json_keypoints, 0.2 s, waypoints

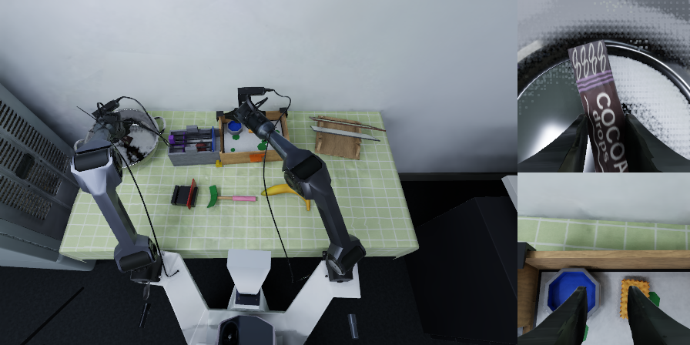R 517 5 135, 60 6 -80, 9 -100 -1, 26. L 477 495 57, 37 32 -87, 71 -70 5, 24. Camera -142 -29 938, 46 -2 -89, 0 -100 2
{"right": {"points": [444.7, -2.5, 230.4, 514.8, 28.0, 135.1, 518.9, -18.1, 134.5]}, "left": {"points": [432.9, 457.0, 161.6, 493.2, 479.5, 57.9, 461.4, 510.5, 55.7]}}

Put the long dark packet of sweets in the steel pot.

{"right": {"points": [453.3, 11.3, 228.0, 522.0, 41.5, 131.6, 526.6, -3.9, 131.5]}, "left": {"points": [432.8, 459.2, 141.3, 485.6, 486.6, 35.9, 463.5, 508.0, 34.9]}}
